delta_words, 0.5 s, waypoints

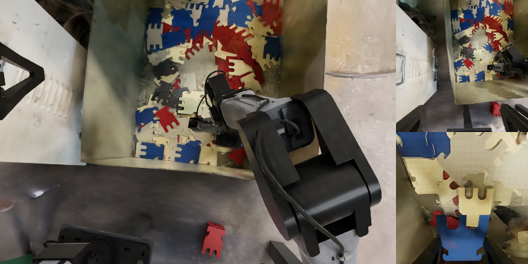R 42 683 111, 3 100 -7, 16 6 98, 53. L -240 212 110, 10 89 44, 99 -3 -16, 92. Camera 803, -8 98 17, 100 8 0

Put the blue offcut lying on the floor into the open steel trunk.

R left 2 down 49 away 19 tipaway 4 ccw 1 tipleft 1 close 5 L right 0 tipaway 0
